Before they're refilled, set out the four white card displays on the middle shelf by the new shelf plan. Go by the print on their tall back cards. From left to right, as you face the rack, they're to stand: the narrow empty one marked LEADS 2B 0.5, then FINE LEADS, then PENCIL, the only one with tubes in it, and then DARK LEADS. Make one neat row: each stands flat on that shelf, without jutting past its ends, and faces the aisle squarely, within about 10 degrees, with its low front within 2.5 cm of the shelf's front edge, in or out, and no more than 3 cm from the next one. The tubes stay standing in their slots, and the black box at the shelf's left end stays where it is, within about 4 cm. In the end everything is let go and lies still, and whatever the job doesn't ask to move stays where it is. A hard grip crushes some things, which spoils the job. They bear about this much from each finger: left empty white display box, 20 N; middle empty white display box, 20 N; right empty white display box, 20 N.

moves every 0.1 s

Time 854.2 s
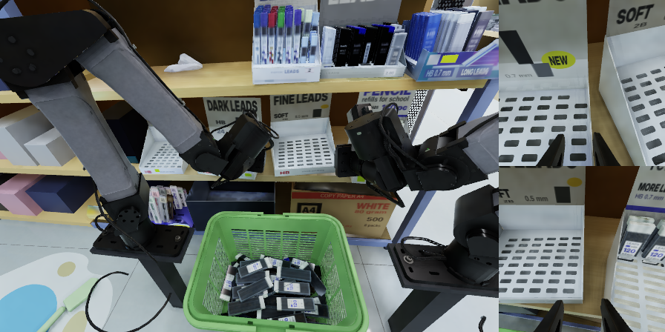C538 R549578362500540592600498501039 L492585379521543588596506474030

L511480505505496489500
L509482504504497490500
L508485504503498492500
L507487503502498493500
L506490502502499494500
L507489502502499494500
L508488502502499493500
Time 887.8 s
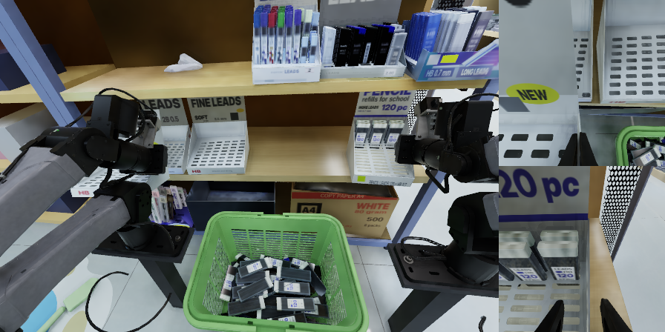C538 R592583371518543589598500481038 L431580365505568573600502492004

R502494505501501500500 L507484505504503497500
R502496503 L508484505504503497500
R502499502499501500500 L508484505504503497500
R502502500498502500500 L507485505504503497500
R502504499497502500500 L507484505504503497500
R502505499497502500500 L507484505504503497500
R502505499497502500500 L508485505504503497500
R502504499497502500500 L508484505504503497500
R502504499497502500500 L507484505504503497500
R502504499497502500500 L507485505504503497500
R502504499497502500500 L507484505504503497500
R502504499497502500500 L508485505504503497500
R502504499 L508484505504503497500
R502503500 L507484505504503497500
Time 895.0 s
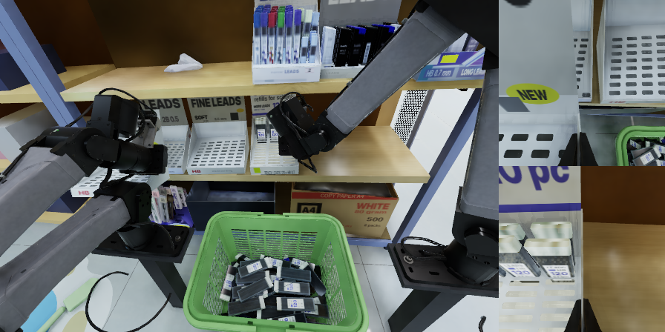C538 R524584389512546588599496488002 L431580365505568573600502492004

R497491507504504502499 L508485505504503497500
R499492505504504502499 L507484505504503497500
R501492504504504502499 L507484505504503497500
R502495503503503502499 L507484505504503497500
R502498503502502502499 L508484505504503497500
R503501502501501501499 L508484505504503497500
R503502501500500501499 L507485505504503497500
R503502501 L507485505504503497500
R502502501 L507485505504503497500
R501502500 L508484505504503497500
R501502500 L508485505504503497500
R502502500 L507485505504503497500
R502502501 L507485505504503497500
R502502500 L507484505504503497500
R502502500 L508485505504503497500
R502502500 L508485505504503497500
R502502500 L507485505504503497500
R502502500 L507484505504503497500
R501502500 L507485505504503497500
R501502500 L508484505504503497500
R501502500 L508485505504503497500
R501502500 L507485505504503497500
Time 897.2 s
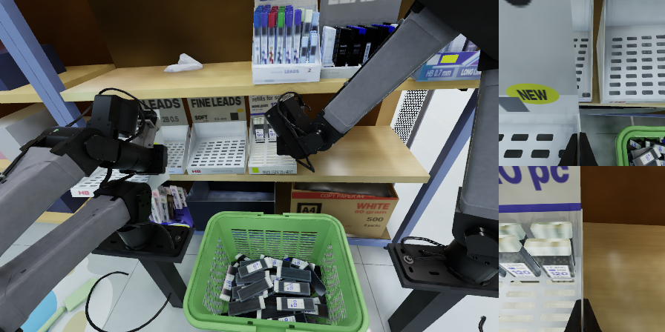C538 R523584390512546588599496489002 L431580365505568573600502492004

R501502500 L507485505504503497500
L507485505504503497500
L508485505504503497500
L508484505504503497500
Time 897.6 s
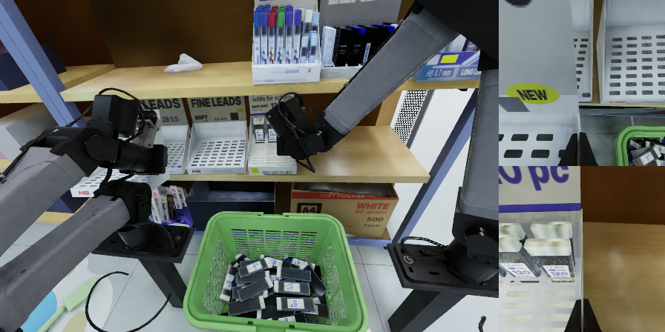C538 R523584390511545588599497489002 L431580365505568573600502492004

L507485505504503497500
L507485505504503497500
L507485505504503497500
L508485505504503497500
L508485505504503497500
L507485505504503497500
R502502499499500499529 L507485505504503497500
R503505498498500498529 L507485505504503497500
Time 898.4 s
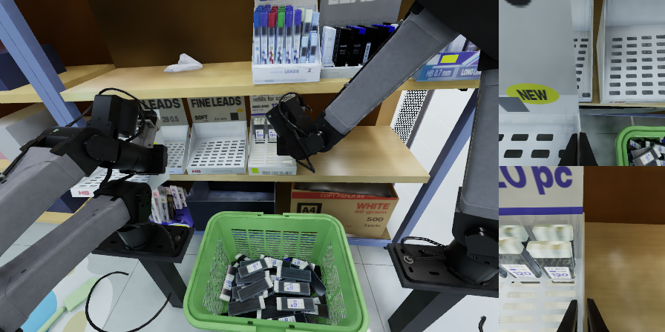C538 R523584390510545588599498489020 L431580365505568573600502492004

R501503499499500499519 L506485510507497496500
R499500500500500500500 L503485515510491496500
R501501499 L509485517512490495500
R502503498499501499500 L513486517514489494500
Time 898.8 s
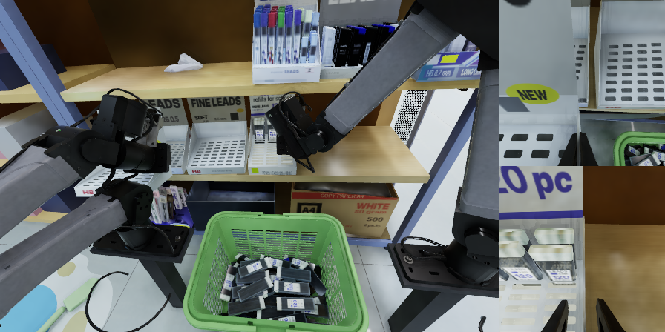C538 R523583390510545589599499489030 L434579366504564577600501493004

R508500484498503496500 L517488513513489493500
R514498470497505493500 L517489511513489492500
R515497470497506492500 L509489510511488493500
R511490463499505494500 L509489507511488492500
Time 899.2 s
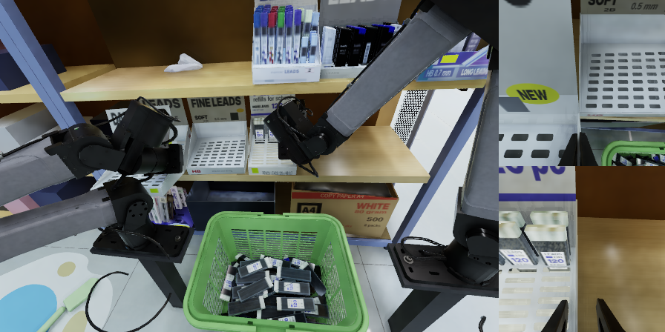C538 R524584385513546588599496487030 L441579367505558581600499495004

R509487459501505496500 L514489504512490492500
R510489466501504496500 L514491503510493494500
R510490468501504496500 L514491500511494495500
R512490470501504496500 L515489498512494494500
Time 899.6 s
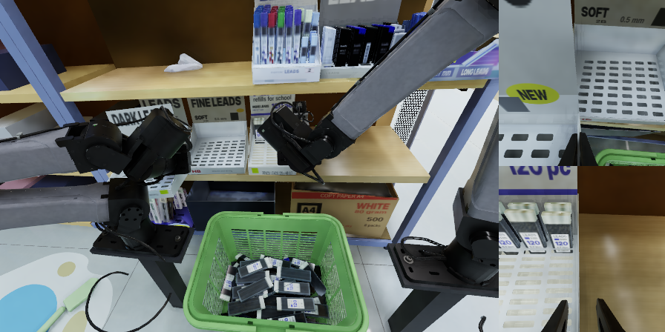C538 R523582376514545588599496487030 L446578366506552585600496496004

R514486467502503494500 L523487494513499496500
R514482465502501492500 L522483494514499497500
R520473467502500489500 L523478497515499495500
R526468467502499486500 L527473497516500493500
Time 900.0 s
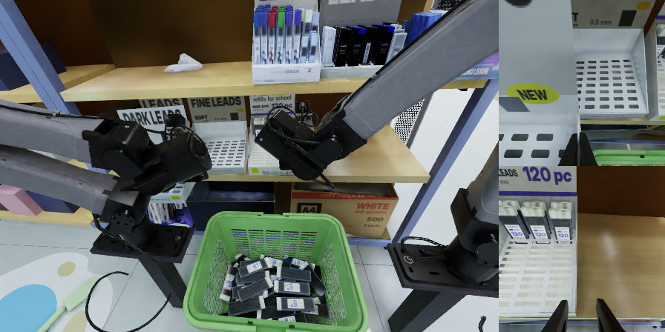C538 R523576367512543589599495489030 L454578363510544589599498490004

R525473475502499486500 L522474499513499492500
R525470479501498486500 L525477498511499492500
R525467481500497486500 L528480497510499492500
R523458480499495486500 L534483495510501493500
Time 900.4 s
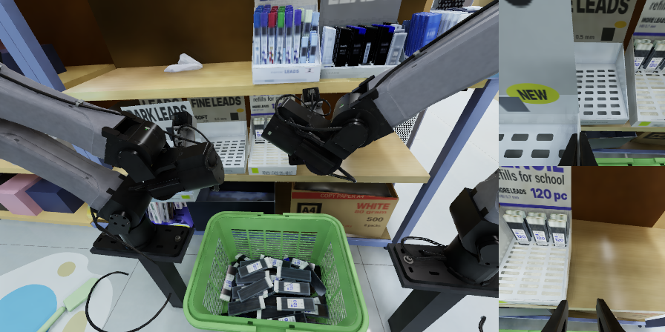C538 R527567361511542590599490492030 L461575362512537592599496489004

R519465485500496488500 L527485496509501493500
R517464485498493489500 L532487495507501494500
R518465483495491490500 L539490493506501496500
R517463481494489491500 L543491492505502498500
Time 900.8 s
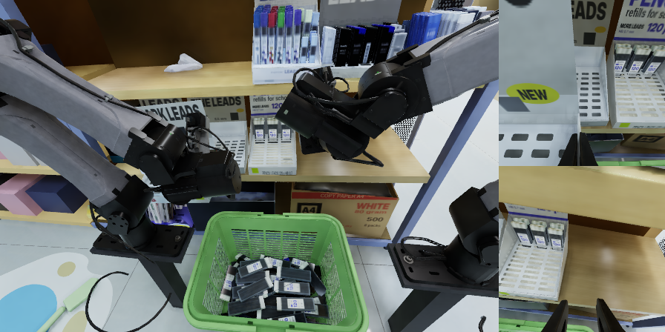C538 R530557357507543590599488498030 L470574360514533593599495487004

R517459482494489493500 L544497490502501500500
R519461482495488492500 L543500490500501500500
R520463482496488491500 L545503489498501501500
R521461482497488492500 L543507489498501504500
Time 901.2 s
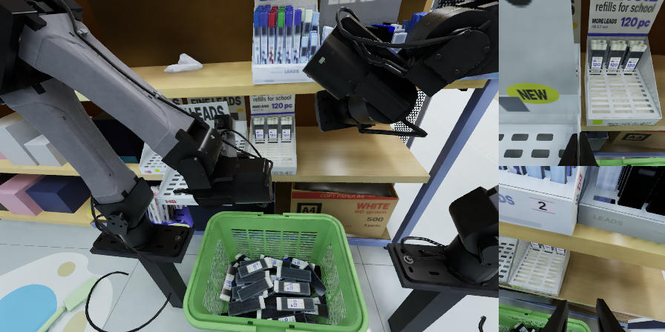C538 R534544354498544590599489508030 L483575358513533593599497487004

R521460482498487493500 L541509488497500506500
R521461483498487494500 L538510488497500508500
R522461483499487495500 L538510489498500508500
R522461483500487496500 L537511490499499509500
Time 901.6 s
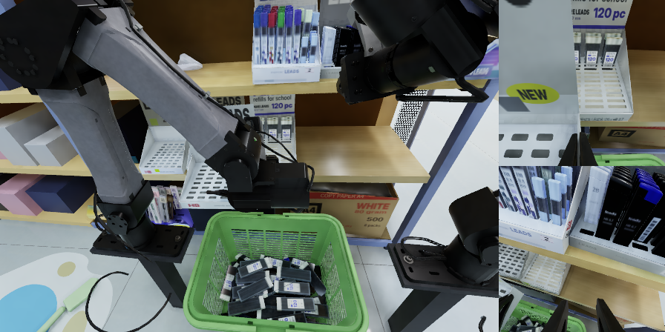C538 R538531350488543589598492518030 L497577356512536593599497488004

R523463484500488497500 L537512490499499509500
R523466485501489498500 L538512490499500509500
R522469486502490498500 L537512491499500510500
R521472487502491498500 L536513492499500510500
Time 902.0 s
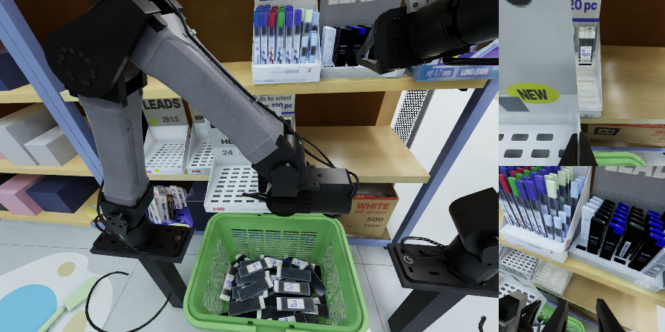C538 R543519347477539589596495527030 L512579354511537592599498489004

R516475490502493500500 L537515494499500510500
R512478493503495503500 L536516497499500511500
R509481494503496504500 L535516498499500512500
R507485495502497503500 L521514499499500512500
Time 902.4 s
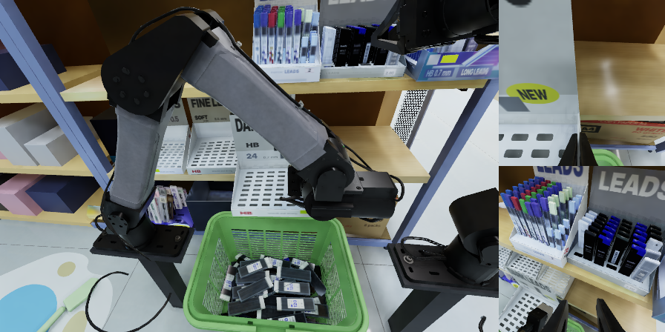C538 R546513345473535589595498530030 L526582352511538592599497489004

R505487496501498503500 L516513502501500512500
R504490496 L513512504502501512500
R504492497 L517512504503501511500
R504493497 L516511504503501510500
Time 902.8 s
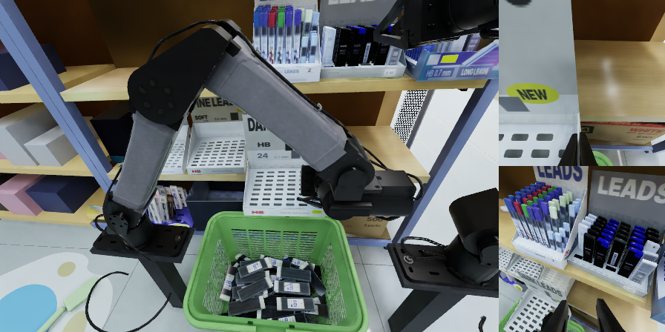C538 R546512345472535590595499530030 L531583353510538592599499489004

R504493497 L514509503504501509500
R504493497 L508508502504501509500
R504493497 L506507503504501507500
R504494497 L505506504504500506500
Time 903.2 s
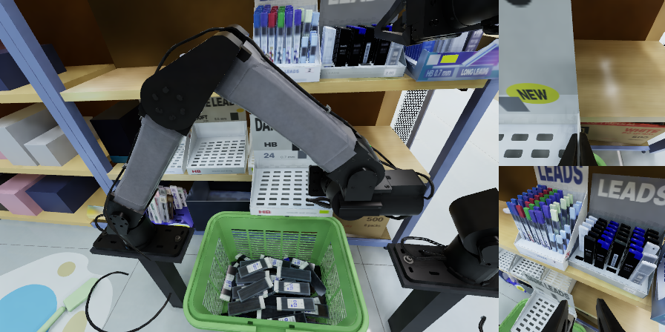C538 R547510345471534589595501531030 L536583353511538592599499489004

R504497497 L507505504504500505500
R503500498 L510504504504500503500
R502502498 L510504504504500503500
R502502498 L508505504504500503500
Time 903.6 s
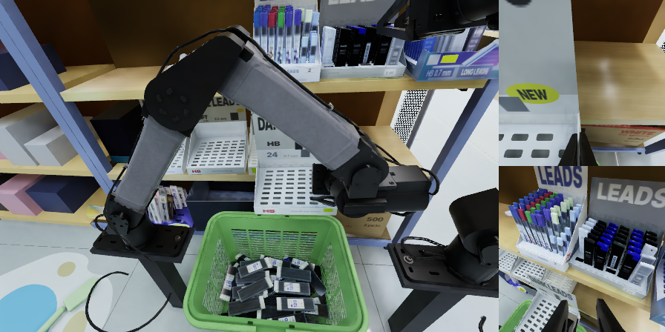C538 R547510345470533590595502531030 L538582354512538592599497489004

R502502498 L506506503504500504500
R502502498 L503507503504500505500
R502502498 L502507502504500505500
R502503498 L502507502504500505500
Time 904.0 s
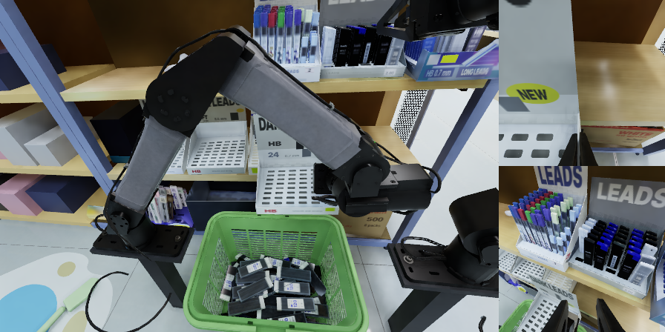C538 R547510345470533590595501531030 L538582354512538592599496489004

R503502498 L502507502504500505500
R503502499 L502507503504500505500
R502501499 L502507503504500505500
R502501499 L502507502504500505500
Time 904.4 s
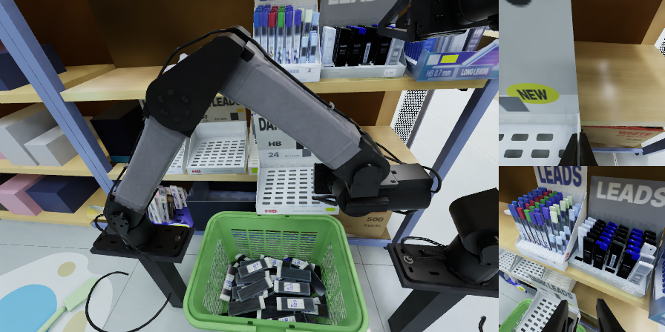C538 R547510345471534589595501531030 L539582354512538592599496489004

L502507502504500506500
L502507502504500506500
L501507502504500506500
L500507503504500506500
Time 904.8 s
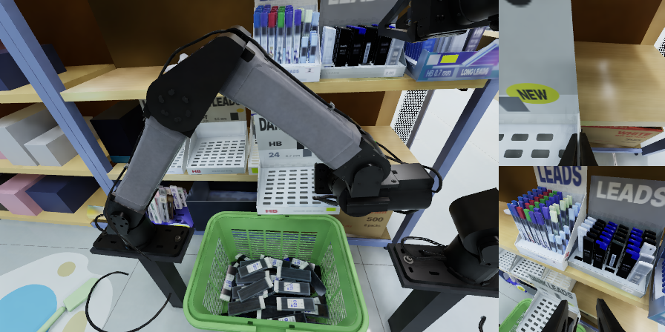C538 R547510345471534589595501531030 L539582354512538592599495489004

L500507503504500506500
L500507502504500506500
L500507502504500506500
L500507502504500506500
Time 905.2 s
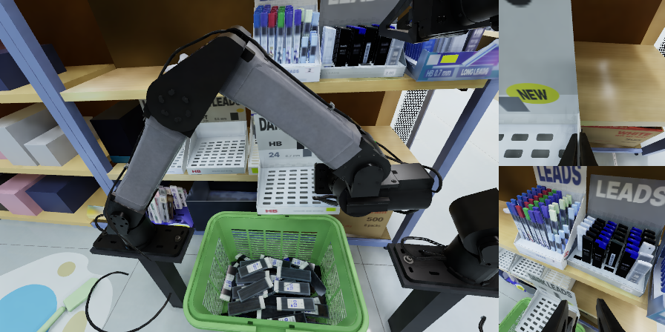C538 R548510345471534589595500531030 L539582354512538592599495489004

L500507502504500506500
L500507502504500506500
L500506502504500506500
L499503502503500505500
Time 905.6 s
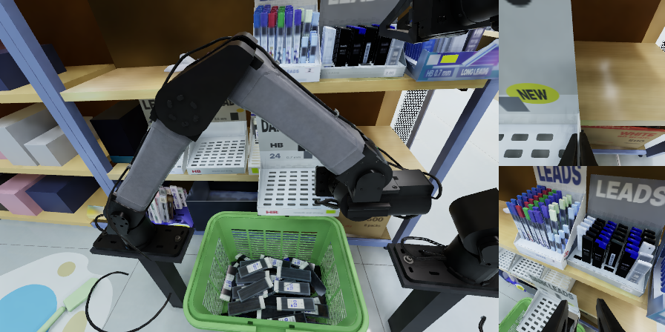C538 R548510345471534589595500531030 L539584354511537592599498489004

L498500501502500503500
L498498501
L498498501
L498498501
L498499501
L502501490494503507500
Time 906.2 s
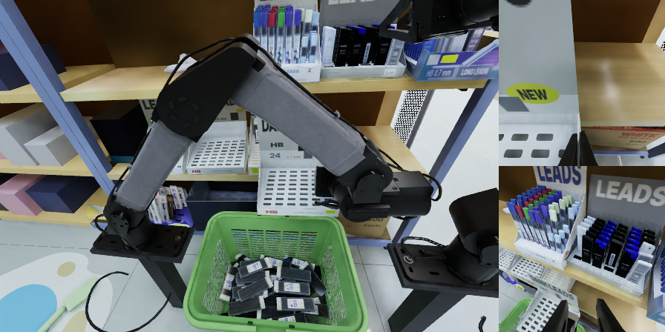C538 R548510345471534589595500531030 L539584354511536593599500489004

L506503479488506512500
L517500472484509512500
L524499469483511511500
L530501468484512509500
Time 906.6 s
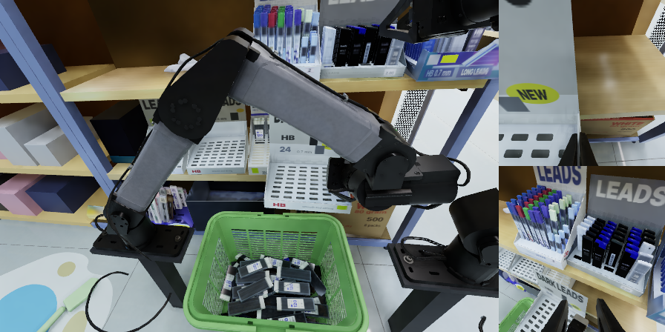C538 R548510345471534589595500531030 L546579350514545588599502483004

L534503470486512507500
L524508476489510507500
L524510483490508505500
L526511488491507504500
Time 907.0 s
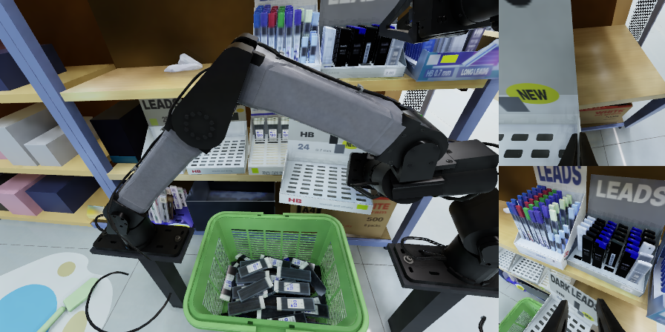C538 R548510345471534589595500531030 L556578346520551583597502476004

L536508493492507499500
L539506498493507495500
L535507504495506495500
L534507510496505495500
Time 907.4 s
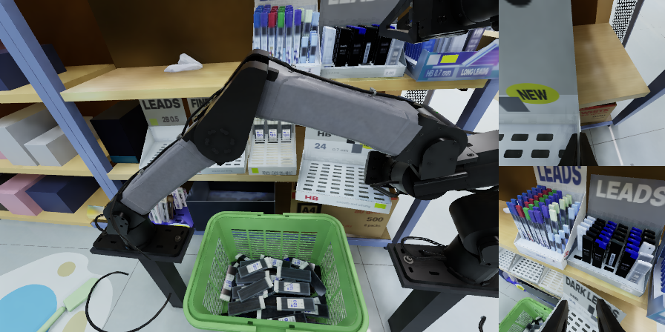C538 R548510345471534589595500531030 L565578347524553581596501471004

L531503519502503495500
L529500525507502496500
L526501532510499496500
L525500538512497496500
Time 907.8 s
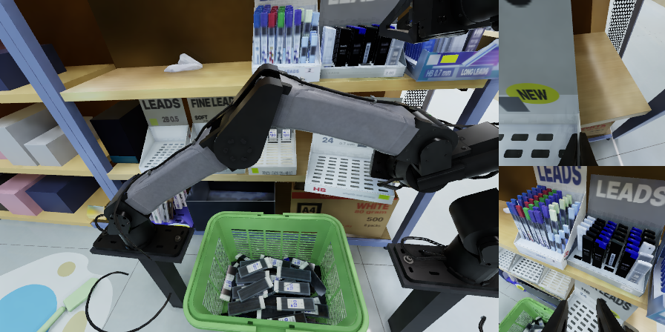C538 R548510345471534589595500531030 L571580354525549584595502470004

L521500533510497495500
L516501535509496495500
L513501536509495494500
L514500533508495492500
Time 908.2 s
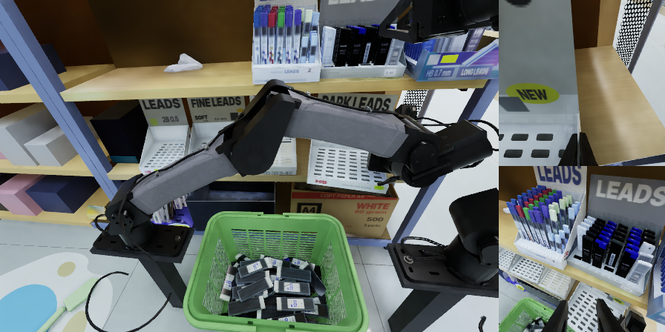C538 R548510345471534589595500531030 L575583368520539590597505476004

L509504536506495493500
L506506538505494494500
L506503530503496494500
L503503531502496494500
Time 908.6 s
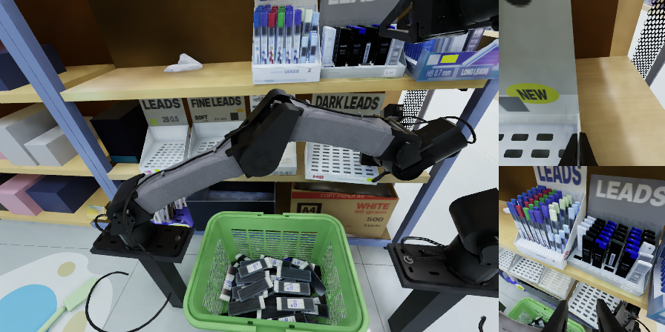C538 R548510345471534589595500531030 L574586380514535593598506483004

L499505532502496495500
L502503523501497495500
L502506520501497495500
L502508517500498495500
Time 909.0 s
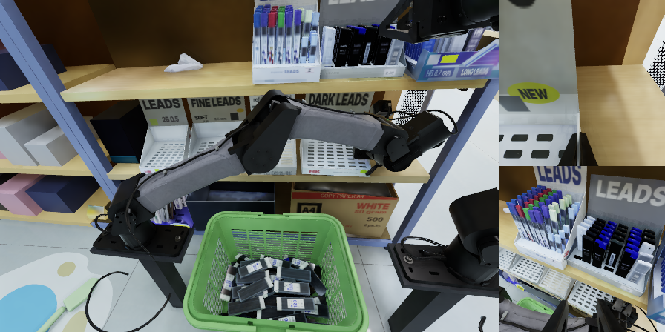C538 R548510345471534589595500531030 L572586388510534594599505488004

L503507510500499496500
L504507506499500496500
L504506502499501496500
L504505499498501497500
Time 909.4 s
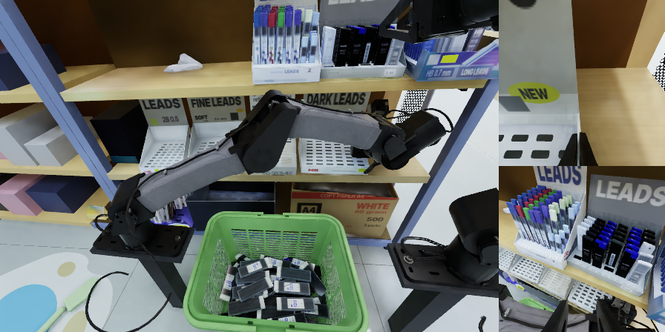C538 R548510345471534589595500531030 L571586390509533594599504489004

L505505499498501497527
L505506498498501496527
L505505499498501496515
L505507499498501496500
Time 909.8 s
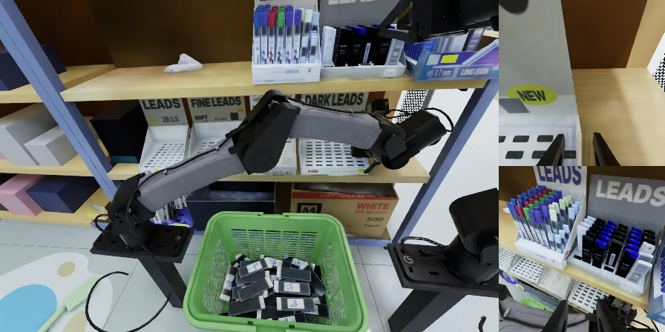C538 R548510345471534589595500531030 L571586390509533594599504489030

L504507499498501497500
L503508499498501497500
L500490486498501497500
L496474474498501496500
L495467463499501495500
L498457455499501492500
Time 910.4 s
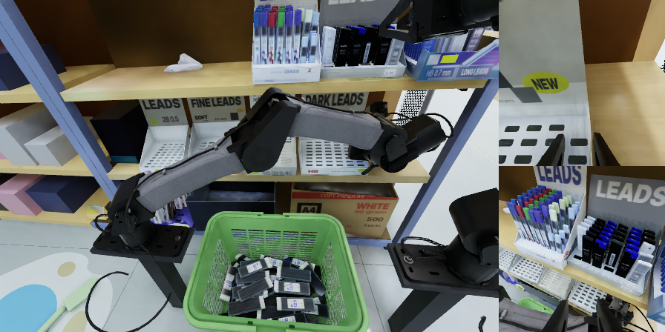C538 R548510345471534589595500531030 L568587388506534594599509491030

L500458453499501490500
L497467457499500490500
L488478461494500491500
L482483463490500491500
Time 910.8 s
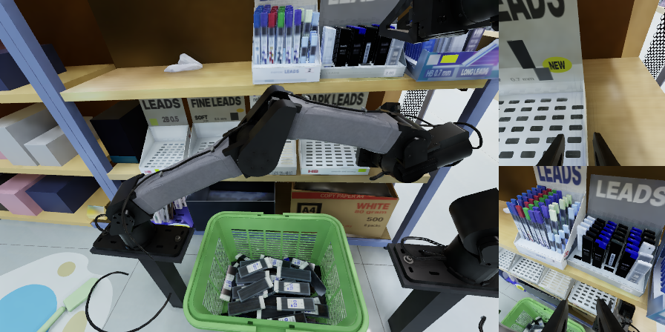C538 R548510345471534589595500531030 L567582374507535594599508489030

L473484464487500491500
L470485462484500490500
L469488461482500490500
L470488463484500491500
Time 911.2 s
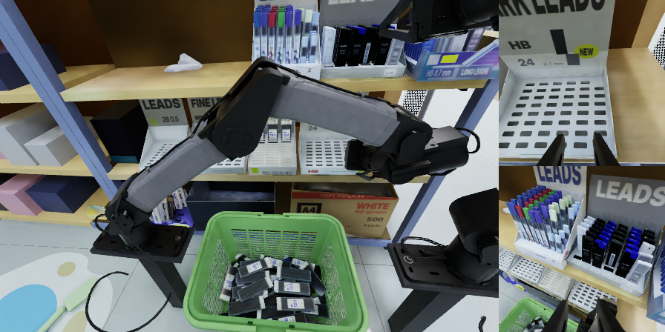C538 R548510345471534589595500531030 L556579365507542590599505490030

L472490467487501492500
L474492471490501494500
L483493477491501494500
L488492480493501494500
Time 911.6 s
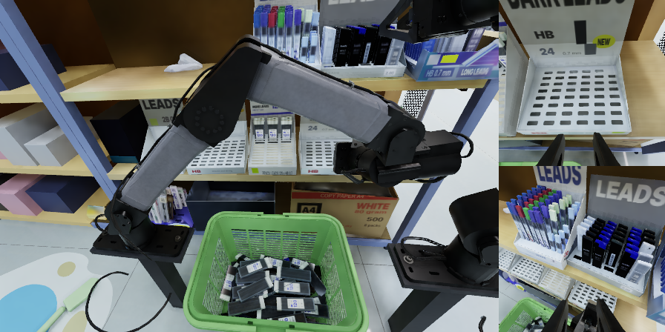C538 R548510345471534589595500531030 L549578360507546588599504489030

L488493481493501495500
L486493481494502496500
L490492483494502496500
L494492485494501495500
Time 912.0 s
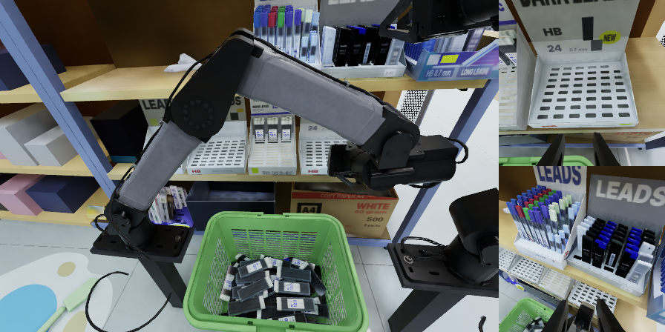C538 R548510345471534589595500531030 L546578357508546588599506489030

L498493488494501494500
L500496491495500495500
L501498493496500495500
L502499494497500495500
L503501496498500495500
L505503498499499495500
L505504498499499495500
L505504497499499495500
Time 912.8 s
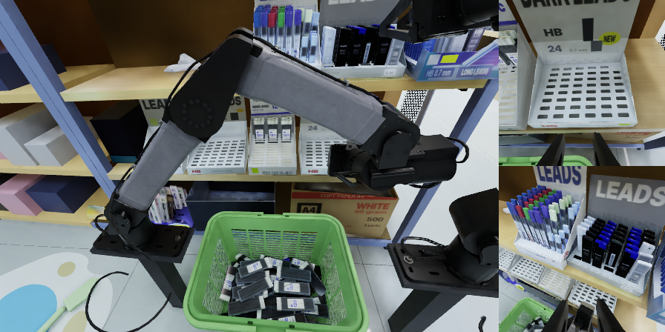C538 R548510345471534589595500531030 L546577357508546588599505489030

L506504496499500495500
L506504496498500495500
L506504496498500495500
L505504495498500496500
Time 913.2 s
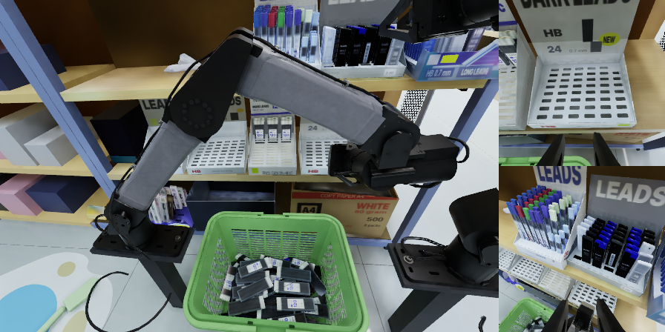C538 R548510345471534589595500531030 L546577357508546589599504489030

L505504495498500496500
L505504495498500496500
L505504495498500496500
L505504496498500496500
L504504496498500496500
L504504497498500496500
L503504497498500497500
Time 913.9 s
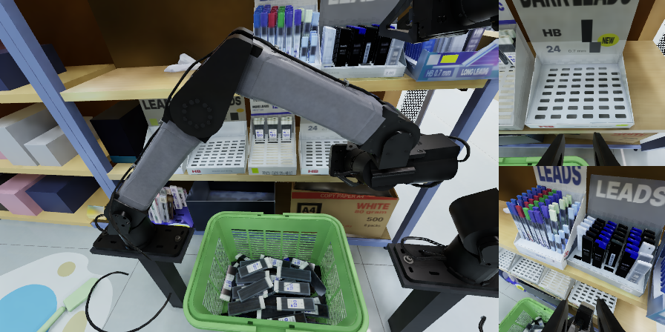C538 R548510345471534589595500531030 L546577357509546589599503489030

L502505498
L502505498
L502504497
L501505497
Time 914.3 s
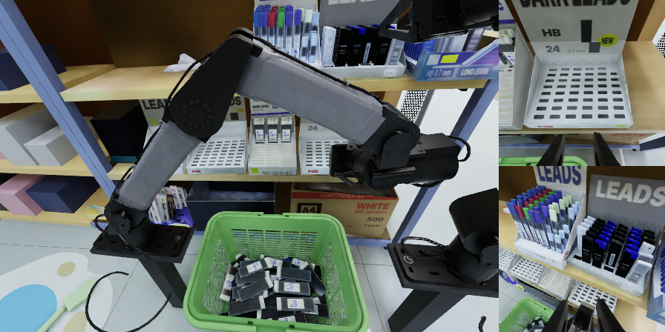C538 R548510345471534589595500531030 L547577357509546589599502489030

L501505497
L501505498
L501505498
L501505497
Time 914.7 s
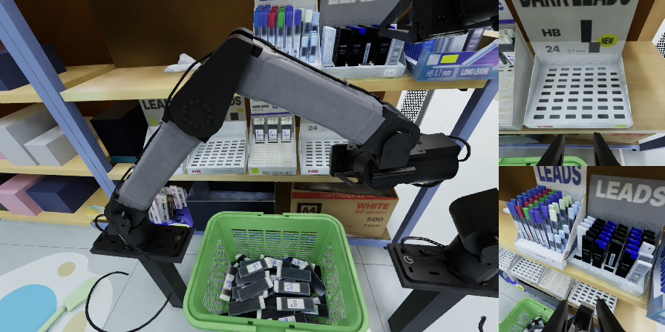C538 R548510345471534589595500531030 L547577357509546589599502489030

L501505497
L501505497
L501505498
L501505498
